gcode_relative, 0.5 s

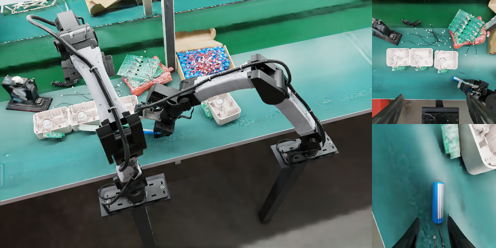R 211 189 33, 15 43 -89, 93 -36 -2, 40. L 273 353 301, 44 0 -90, -1 -100 -1, 92. Camera -443 269 1004, 55 -16 -82, -27 -96 0

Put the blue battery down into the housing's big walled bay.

T1 G91 G1 X1.6 Y5.2 Z-10.1 A0.0 B0.0 C0.0 S39.1
